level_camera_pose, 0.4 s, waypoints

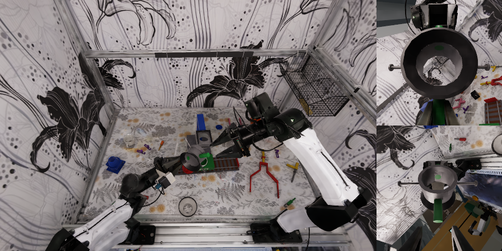R 89 497 308, -87 46 -19, 48 70 -53, 39. L -28 588 323, 87 -29 40, 48 70 -52, 14. Camera 897, -1 77 64, 100 1 0
R522624327413546481548570447039 L493647331587471540548570448014

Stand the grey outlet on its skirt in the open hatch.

R514629325413545480548570447039 L493647331587471540548570447000
